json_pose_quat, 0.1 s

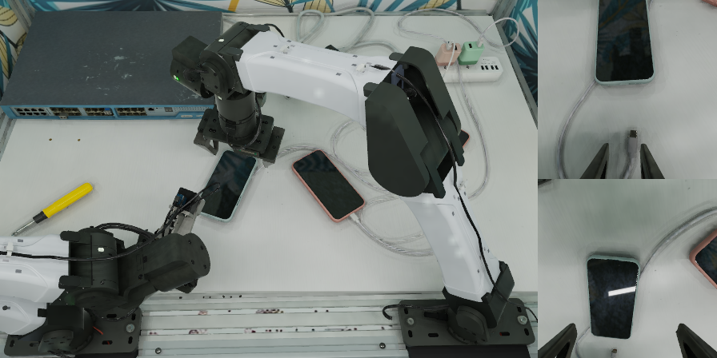R 283 45 86, 6 0 -100, -29 -96 -2, 92. L 128 133 42, 59 -25 -77, -41 -91 -2, 28. Camera -141 2 714, 51 -1 -86, -2 -100 -1
{"right": {"position": [0.283, 0.045, 0.086], "rotation": [0.007, -0.988, 0.148, -0.030], "gripper": 0.092}, "left": {"position": [0.128, 0.133, 0.042], "rotation": [0.063, 0.920, -0.199, 0.333], "gripper": 0.028}}

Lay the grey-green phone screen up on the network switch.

{"right": {"position": [0.293, -0.005, 0.097], "rotation": [0.002, -0.991, 0.109, -0.082], "gripper": 0.093}, "left": {"position": [0.131, 0.133, 0.056], "rotation": [0.060, 0.921, -0.211, 0.323], "gripper": 0.067}}
